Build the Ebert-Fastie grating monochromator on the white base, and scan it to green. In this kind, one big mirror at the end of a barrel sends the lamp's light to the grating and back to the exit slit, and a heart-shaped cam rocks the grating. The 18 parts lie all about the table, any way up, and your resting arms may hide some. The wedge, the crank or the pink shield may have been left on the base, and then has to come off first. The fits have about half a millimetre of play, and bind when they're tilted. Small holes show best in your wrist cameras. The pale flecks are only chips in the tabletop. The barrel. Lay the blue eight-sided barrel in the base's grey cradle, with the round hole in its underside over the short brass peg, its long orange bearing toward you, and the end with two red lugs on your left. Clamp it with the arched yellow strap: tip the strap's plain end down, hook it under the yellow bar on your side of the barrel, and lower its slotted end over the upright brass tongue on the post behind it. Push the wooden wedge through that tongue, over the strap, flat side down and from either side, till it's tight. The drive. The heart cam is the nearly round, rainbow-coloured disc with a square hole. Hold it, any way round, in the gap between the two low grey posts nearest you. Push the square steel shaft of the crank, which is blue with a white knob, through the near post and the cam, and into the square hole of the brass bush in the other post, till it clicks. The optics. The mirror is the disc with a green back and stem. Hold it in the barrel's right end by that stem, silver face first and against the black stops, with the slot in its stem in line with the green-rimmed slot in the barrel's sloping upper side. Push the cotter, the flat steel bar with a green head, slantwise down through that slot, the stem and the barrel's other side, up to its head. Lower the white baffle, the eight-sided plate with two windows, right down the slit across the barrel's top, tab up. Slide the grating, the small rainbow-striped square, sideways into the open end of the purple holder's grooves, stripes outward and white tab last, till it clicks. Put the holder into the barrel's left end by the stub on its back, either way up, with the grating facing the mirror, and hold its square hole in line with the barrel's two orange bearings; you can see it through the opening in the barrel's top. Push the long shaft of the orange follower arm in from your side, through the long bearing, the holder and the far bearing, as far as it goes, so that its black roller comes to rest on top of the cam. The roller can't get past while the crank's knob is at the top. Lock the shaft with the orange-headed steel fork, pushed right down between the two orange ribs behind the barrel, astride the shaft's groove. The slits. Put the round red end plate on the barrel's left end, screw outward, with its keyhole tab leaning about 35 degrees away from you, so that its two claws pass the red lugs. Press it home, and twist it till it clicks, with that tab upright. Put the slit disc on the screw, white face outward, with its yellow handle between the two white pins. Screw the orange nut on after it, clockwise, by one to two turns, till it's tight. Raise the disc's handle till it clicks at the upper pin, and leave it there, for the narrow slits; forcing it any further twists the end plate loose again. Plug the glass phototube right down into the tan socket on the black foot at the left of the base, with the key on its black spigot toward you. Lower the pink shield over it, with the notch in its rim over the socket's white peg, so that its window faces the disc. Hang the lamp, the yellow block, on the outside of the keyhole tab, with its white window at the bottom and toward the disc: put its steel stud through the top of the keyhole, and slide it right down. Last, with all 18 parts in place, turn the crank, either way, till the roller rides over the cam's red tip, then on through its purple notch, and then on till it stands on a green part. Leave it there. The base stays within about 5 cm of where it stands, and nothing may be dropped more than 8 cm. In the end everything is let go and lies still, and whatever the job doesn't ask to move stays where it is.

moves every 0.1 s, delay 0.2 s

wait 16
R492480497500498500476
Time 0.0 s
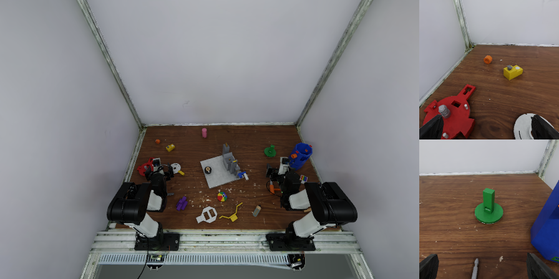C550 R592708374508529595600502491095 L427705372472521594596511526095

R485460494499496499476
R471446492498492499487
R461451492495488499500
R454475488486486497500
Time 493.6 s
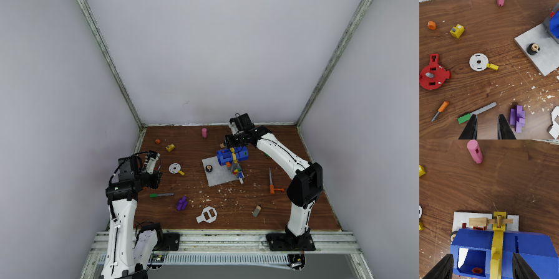C550 R525678390471582549594517528064 L440673341520574564596499471023

R495509510 L503484513511502499500
R495510511 L505483515511503499500
R495510512 L505482515511504499500
R495509512 L506482515511504499500
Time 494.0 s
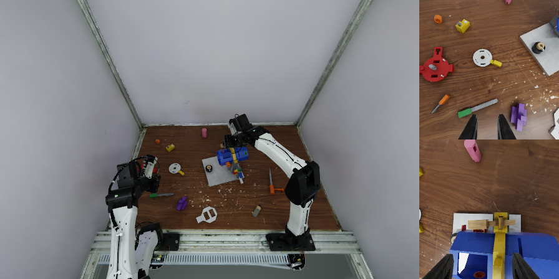C550 R524680391471583548595518525064 L439675338517573566597499476023

R495508511 L506482515511504499500
R495509511 L507482515511504499500
R496508510 L507482515511504499500
R497507508 L506482515511504500500
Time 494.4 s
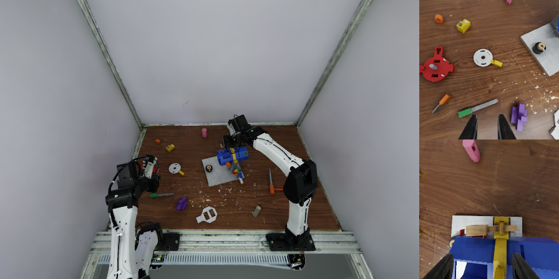C550 R523683392471583548595518525064 L438675338517573566597499477023

R497505507 L506482515511504500500
R498504506 L506482515511504500500
R498504506 L506482515511505499500
R498504506 L507482515511505499500
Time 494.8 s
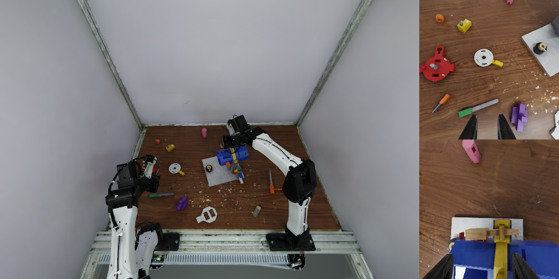C550 R522683393471583548595519525064 L438675338516573566597499478023

R498504506 L507482514511505499500
R498504506 L508482514511505499500
R498504505 L508482514511505499500
R498503505 L508482515511505499500
R499500503 L508482515511505499500
R500498503 L508482514511505499500
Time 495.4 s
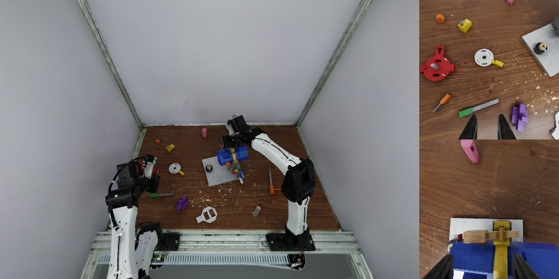C550 R522685394472583548595518524064 L438675338516573566597499478023

R500498502 L507482514511505499500
R500498502 L507482514511505499500
R500498502 L508482514511505499500
R500498502 L508482514511505499500
R500498502 L508482515511505499500
R500498502 L508482514511505499500
R500498502 L508482514511505499500
R499498502 L507482515511505499500
R499499501 L507482515511505499500
L508482514511505499500
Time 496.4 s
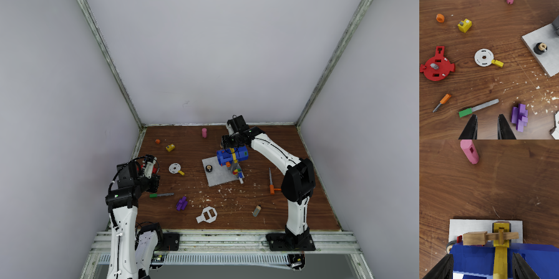C550 R522685394473583549595517524064 L438675338516573566598499478023

R500502500 L508482514511505499500
R500502499 L508482514511505499500
R500502499 L508482514511505499500
R500502499 L508482514511505499500
R500500500 L500500500500500500500
hold
L502499501
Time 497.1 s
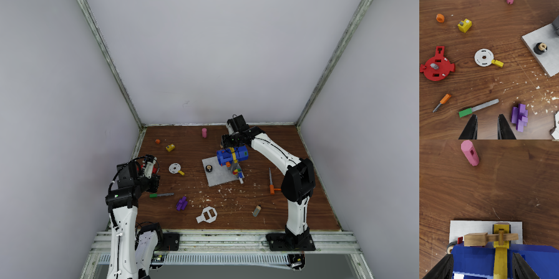C550 R522684395472582550595517524064 L438675338516574566598499478023

L504494506504503499500
L505490509506503499500
R500500500 L506489510507504499500
R500500500500500500500 L506489511507504499500
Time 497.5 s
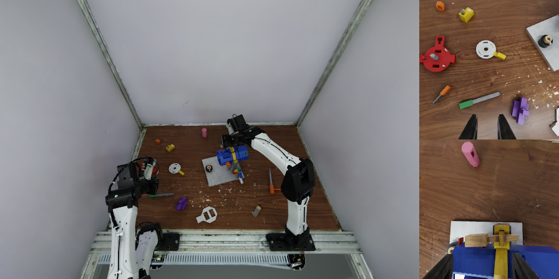C550 R522684395472582550595517524064 L437677336513577562598499481023

L506488511507504499500
L506488511508504499500
L507488512508504499500
R501501499 L507488512508504499500
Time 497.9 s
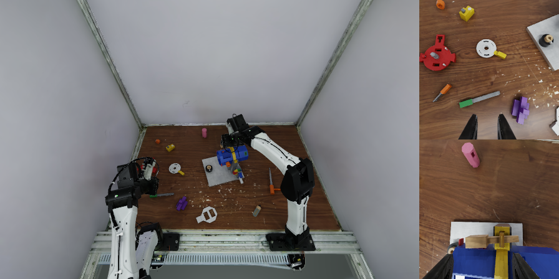C550 R521683395472582550595518524064 L437678335513578561598499481023

L507488512508504499500
L506487512508504499500
L506487512508504499500
L506487512508504499500
L507487512508505499500
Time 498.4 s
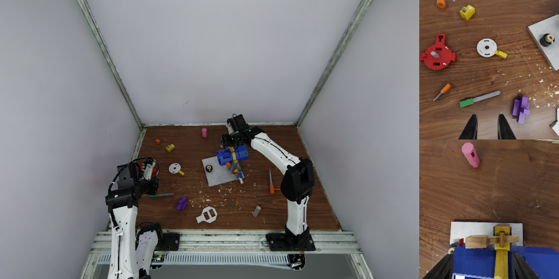C550 R521684395472582550595518524064 L436678335512578561598499482023

L507487512508505499500
R501498499 L507487512508505499500
R500497499 L507487512508505499500
R500497499 L507487512508505499500
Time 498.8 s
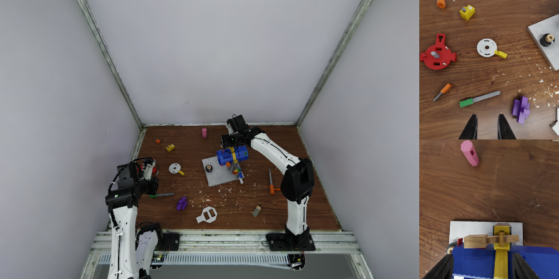C550 R521684395472582550595517524064 L436678335512578561598499482023

R500496500 L507487512508504498500
R500496500 L505488511507503499500
R500496500 L504490509506503499500
R500496500 L504492507505502500500
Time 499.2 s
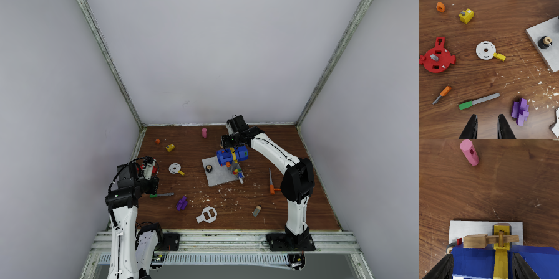C550 R521685395473582550596517524064 L437677336514577563598498481023

R500496500 L503493506504502500500
R500496500 L503493506504502500500
R500496500 L502494505504501500500
R500496500 L502494505504501500500
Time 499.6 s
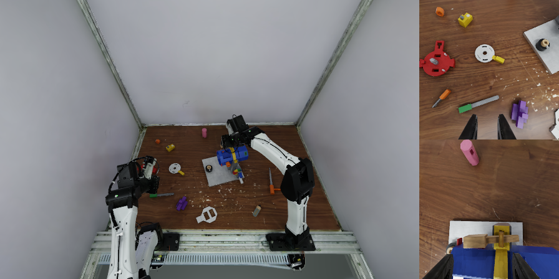C550 R521685395473582550596517524064 L437676337515576564598498479023

R500496500 L502494505503501500500
R500496500 L502494504503501500500
R500496500 L502494504503501500500
R500496500 L502494504503501500500
R500496500 L502494504503501500500
R500496500 L502494504503501500500
R500496500 L501494504503501500500
R500497500 L500495504
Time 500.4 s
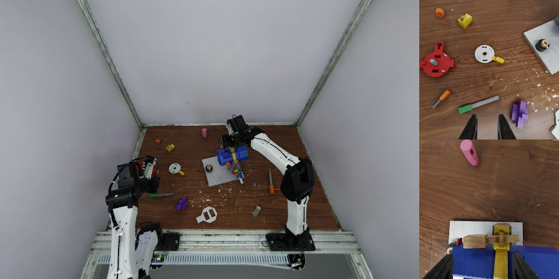C550 R521685395473582550596517524064 L438676337515575564598499479023

R500496500 L500495503
R500497500 L500496502
R500497500 L500496502
R500496500 L500497502
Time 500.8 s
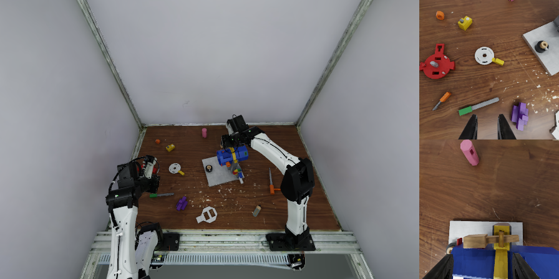C550 R521685395473582550596517524064 L438675338515574565598499478023

R500497500 L500497502
R500497500 L500497502
R500497500 L500497501
R500496500 L500497501
R500497500 L500497501
R500497500 L500497501
R500497500 L500497501
R500497500 L500497501
R500497500 L500498501
R500497500 L500499500
R500497500 L500500500
R500497500
R500498500
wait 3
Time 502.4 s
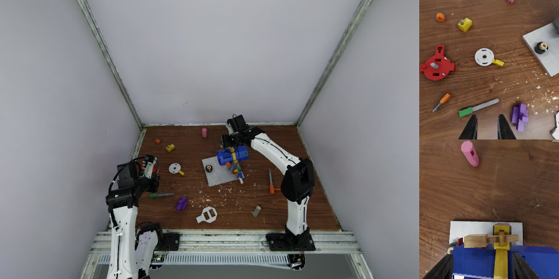C550 R521684395472582550595517524064 L438675338515574566598499478023

hold
L500502499
L500502499
L500503499
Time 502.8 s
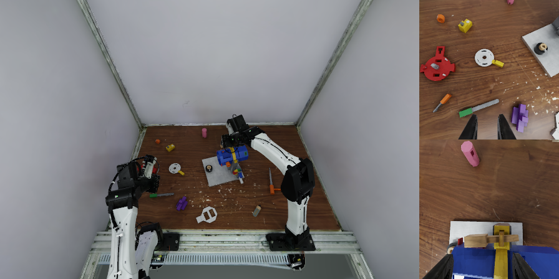C550 R521684395472582550595517524064 L438675338516573566598499478023

L500503499
L500503499
L500503500
L500503500
L500503500
R498505501 L500503499
R497510502 L500503499
R497510502 L500502499
R496514504
R495518504498500499500
R495521504
R496521503497500498500
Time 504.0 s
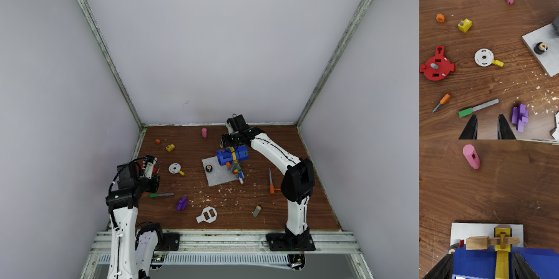C550 R521683396472581551595518524064 L438675338516573566598499478023

R496524505497500498500
R495526507497500498500
R495528508497500498500
R495528508497500498500
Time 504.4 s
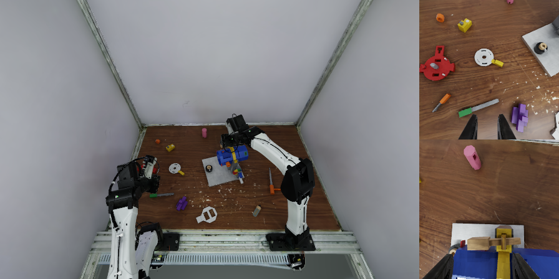C550 R521683396471581551595518525064 L438675338516573566598499478023

R495524507
R496521506
R496519505
R496519505
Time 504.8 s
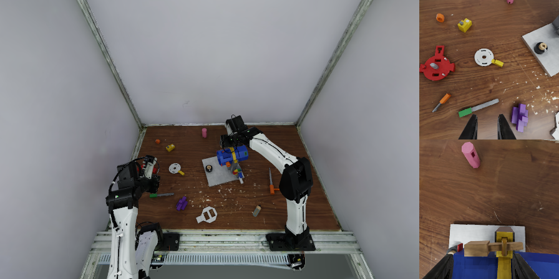C550 R520686397472582551595518524064 L438675338516573566598499478023

R497519505
R497519505
R497520504
R497520504
R497520504
R497520504
R497520504
R498518503
R498514502
R498512502
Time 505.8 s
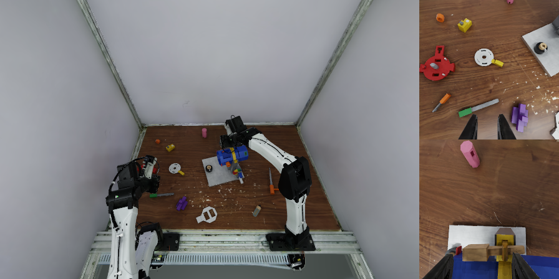C550 R520688397472582550595518524064 L438675338516573566598499478023

R498512502
R498512502
R498512502
R498512502
R498512502
R498512502
R498512502
R498512502
R498511501
R499507501
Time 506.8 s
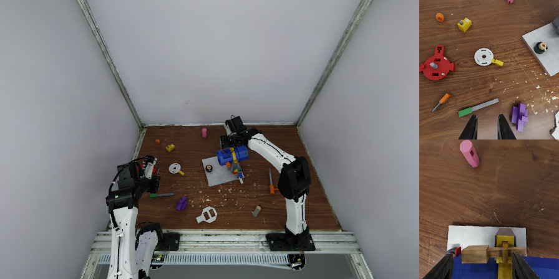C550 R519689398472582550595517524064 L438675338516574566598499478023

R500504501
R499504500
R499504501
R499504500
R500504500
R499504501
R499504501
R499504501
R499504500
R500504500
R500504500500500500474
R500504501500500500474
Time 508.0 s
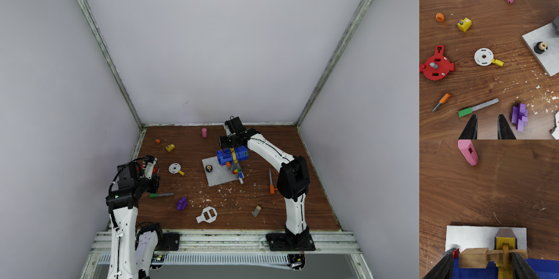C550 R519690398473583550596517524064 L438675338516574566598499478023

R500504500500499500486
R499504500499499501489
R499504500499499501489
R499504500499499501490
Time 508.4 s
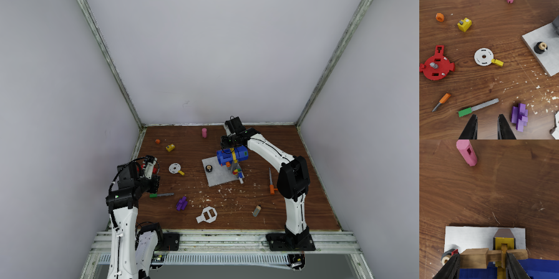C550 R520690398474583550596516523049 L438675338516574566598499478023

R499504500
R499504500
R499504500
R499504500
R499504500
R499504500
R499504500
R499504500
R499504500
R499503500
R499503500
R499504500
R499503500
R499504500
R499503500
R499504500499499501514
R499503500500499501512
R499504500500500500509
R502505500
R503505501
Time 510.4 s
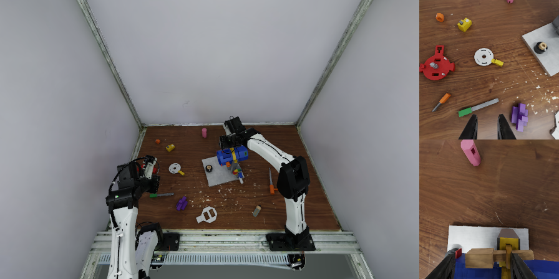C550 R519689398472582549595518525060 L438675338516574566598499478023

R503505501
R503505501
R503505501
R503505501
R503505501
R503505501
R503505501
R503505501
R503505501
R503505501
R503505501
R503505501
R503505501
R503504501
R506497496 L497499500495494496517
R509489491 L493499499491488492517
R512481486 L490501500488482489510
R514474481 L488501501488478488500
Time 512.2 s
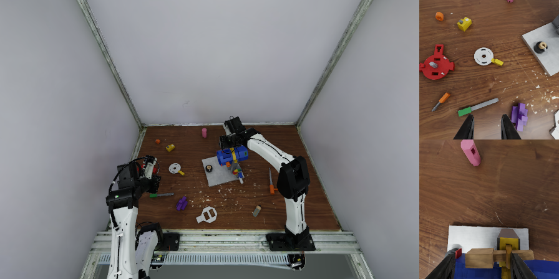C550 R519689398472582549595518525060 L438676338516575564598497479035

R521466478 L488504501488476488500
R526458478 L487505501488474488500
R536455479 L486506501489474490500
R543458480 L486505502490475491500
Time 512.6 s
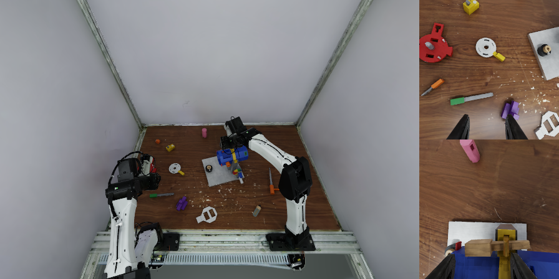C550 R520687395472583549595518525060 L436678338515581557599484497040

R544467482501501499500 L488502501492479493500
R544471480 L488501501492480494500
R542473477500499499500 L489501501493480495500
R542472476501498499500 L489503501492480495500
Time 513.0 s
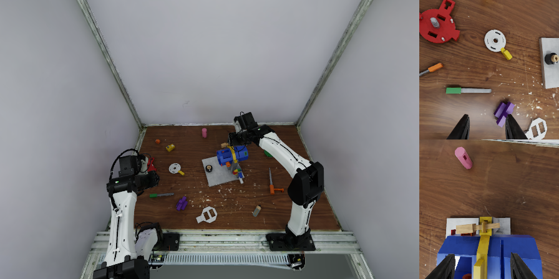C550 R531678393474581552596517522060 L434682339512586550595476519040

R543470475 L489503501493480495500
R544471473502498499500 L489504501492480495500
R543473471502498499500 L489504501492480495500
R542476468502498499500 L488504501492480496500
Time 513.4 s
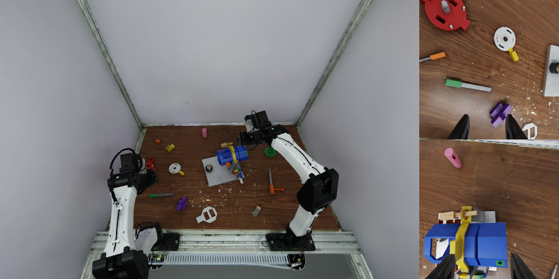C550 R544672390475581553596516521060 L433684339510589544589472536040

R540477466502498499500 L488504500492479496500
R539478466502498499500 L488504500493479497500
R537480464503498499500 L488504500492479497500
R536482461503498499500 L488505500492479497500
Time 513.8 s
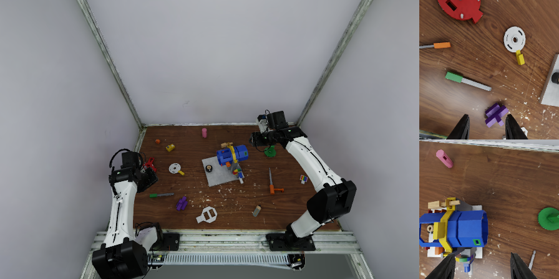C550 R557667384476580555597515520060 L431687339509592538580471552040

R535484460503498499500 L488505499492479498500
R533484458503498498500 L488505498492479498500
R531486457504497498500 L488505498492478499500
R529489456503497498500 L488506498492478499500
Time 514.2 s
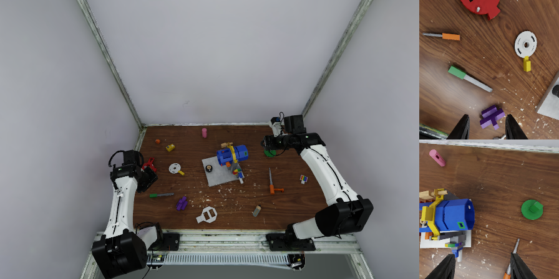C550 R570663377478578559597513518060 L430690340507595532569472567040

R527493454504497498500 L488507498492478499500
R525495453504498498500 L488507498492478499500
R522498451504497498500 L488507498491479500500
R518500451505498497500 L488507497491479500500
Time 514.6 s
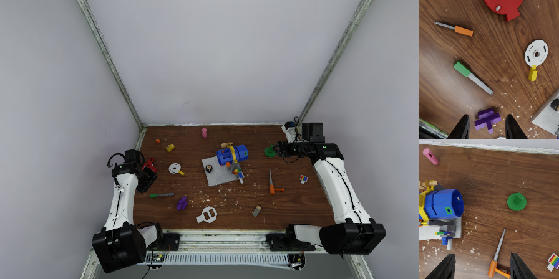C550 R581661367481575563598510517060 L428693340505596526556476580040

R515504451505497496500 L487507497491478501500
R512507451505497496500 L488506496492478501500
R510515456506498496500 L487507495491477502500
R506524460506498495500 L487508495491477502500
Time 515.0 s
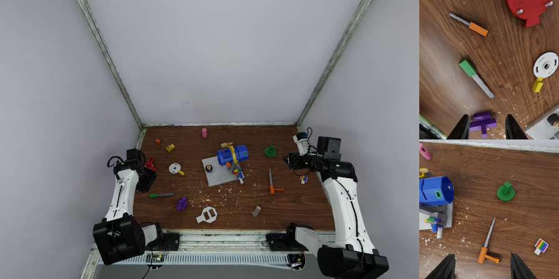C550 R590663354486572568599506514060 L427696340503598519541482589040

R502526466506497496500 L487508495491478502500
R499513480505497497500 L487510495491476503500
R497499491505497498500 L486512494490474503500
R495494497504496499500 L485517494489472504500
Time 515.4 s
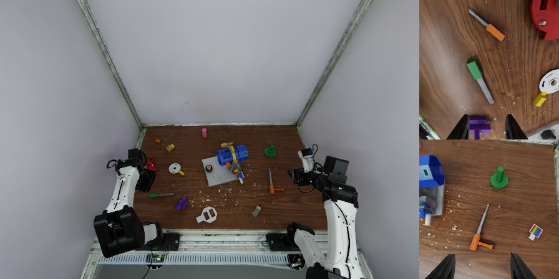C550 R594671342491570571599501512060 L425700340501599512523488597040

R494496496502497500500 L485519493490472505500
R494497495501497500500 L487516493491477505500
R494497494 L489515492494484505500
R494498494 L491515493495490504500
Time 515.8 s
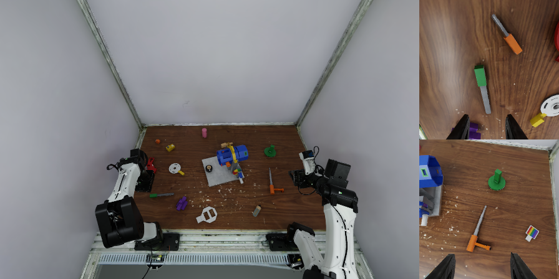C550 R595671342492568573599499513060 L423705340499600504501496600040

R494498494 L492515492495493504500
R494497494 L492513494496495503500
R494498494 L493512494496496503500
R494497494 L493512494496496503500
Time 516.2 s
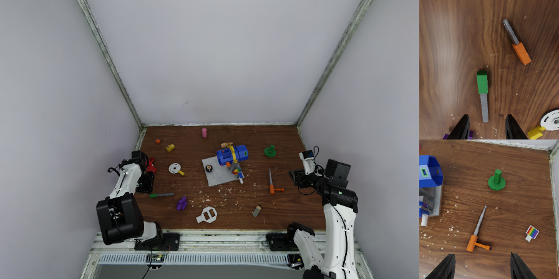C550 R595671342492568573599499513060 L422709339498600502493498600040

R494497494 L494512493496497503500
R494498494 L494511493496497503500
R494497494 L494507493496497503500
R494498494 L494505494496497503500
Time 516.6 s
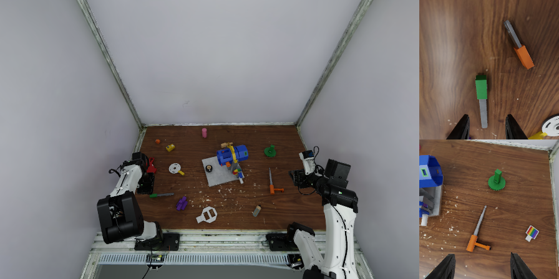C550 R595671342492568573599499513060 L422712340497600502492497600040

R494498494 L494504493495497503500
R494498494 L494504492495497503500
R494497494 L494503491495497502500
R494498494 L494503492495497502500
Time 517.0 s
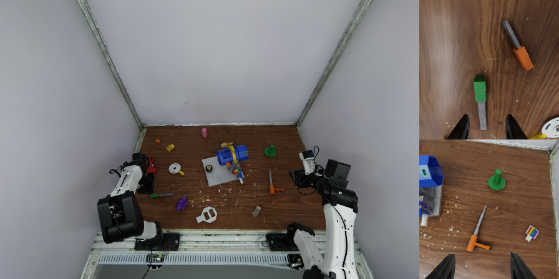C550 R595671342492568573599499513060 L421712340497600503492497600040

R494498494 L495503492495497502500
R494497494 L496503492495498502500
R494498494 L496503492495498502500
R495498494 L496503492495498502500
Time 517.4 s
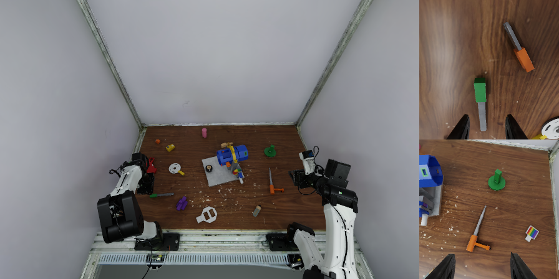C550 R595671342492567573599498513060 L421712340497600503492497600040

R495498494 L496503492495498502500
R495498494 L496503492495498502500
R495498494 L496502492495498502500
R495498494 L497501493496498502500
R495498495 L498500494497498501500
R496499495 L499499496
R496499495 L499499496
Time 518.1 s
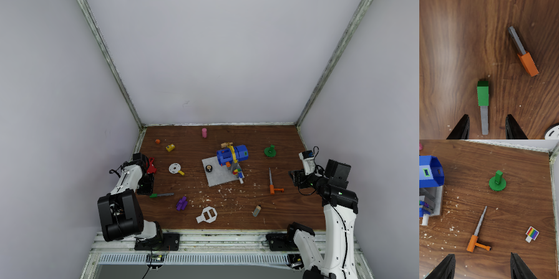C550 R594671342491567574599498514060 L420713339495600500491499600040

R496499495 L499499496
R496499495 L499499496
R496499496 L500499497
R496499496 L500499497
R497499496 L500499497
R497499497
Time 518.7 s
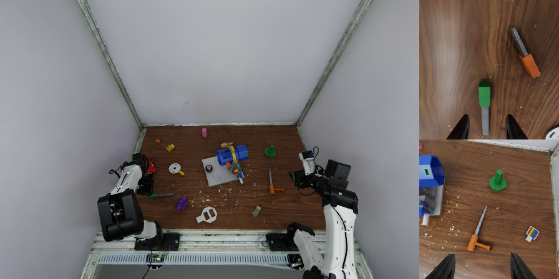C550 R594671341491567574599498514060 L420713339495600499490500600040

R497499497
R498499497
R498499497
R498499497
R498499497
R498499497
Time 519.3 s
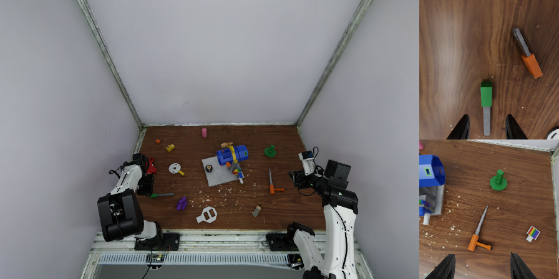C550 R594671341490567573599498514060 L420713338495600498490501599040

R498499498
R499499498
R499499498
R499499498
R499499498
R499499499
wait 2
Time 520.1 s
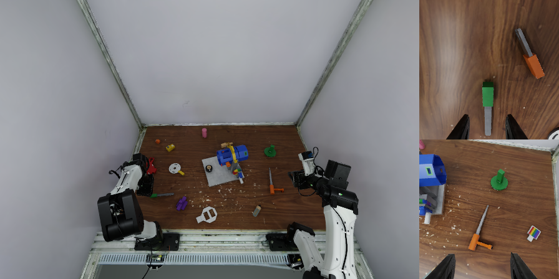C550 R594671341490567573599499515060 L420713338495600498490502599040

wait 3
L499508500
L499516500
L499524499
L499528498
L499523499
L499518502
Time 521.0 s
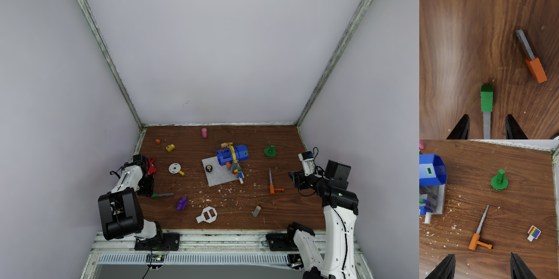C550 R594671341490567573599499515060 L420716337495600497489502599040

L499515502
L499516500
L500516499
L500514499
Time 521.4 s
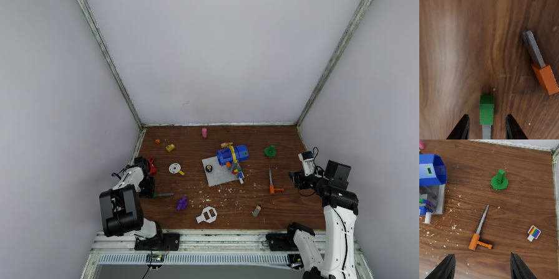C550 R594671341490567573599499515060 L420721338495600498489501599040

L500513499
L500514499
L500513498
L500511497
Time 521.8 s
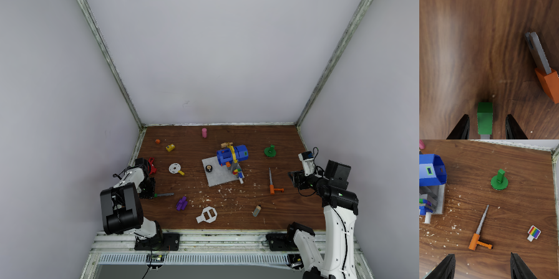C550 R594671341490567573599499515060 L419724338495600498489501599040

L500508498
L501507497
L501506497
L501506496
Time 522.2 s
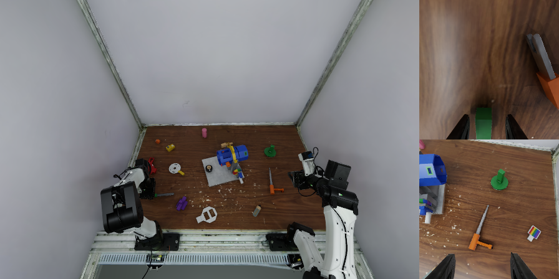C550 R594671341490567573599499515060 L419725338495600499488501599040

L502506496
L502506496
L501506496
L501506496
L501506496
L502506496
L502506496
L501505496
L501504498
